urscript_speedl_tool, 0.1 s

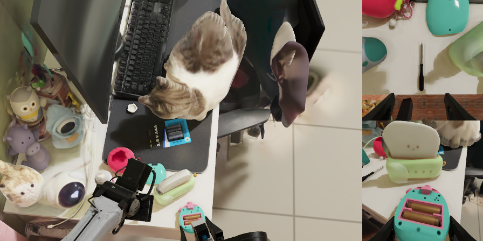R 36 1205 273, -33 30 89, 94 0 35, 69. L -127 1163 311, 2 98 19, 99 0 -11, 68. Camera 1219, 0 90 44, 100 0 0

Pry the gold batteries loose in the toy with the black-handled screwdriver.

speedl(in_tool([0.000, 0.000, 0.000, 0.00, 0.00, 0.00]), a=5) # right
rq_move(85) # right
speedl(in_tool([-0.009, 0.002, 0.056, 0.00, 0.00, 0.00]), a=5) # left
rq_move(103) # left
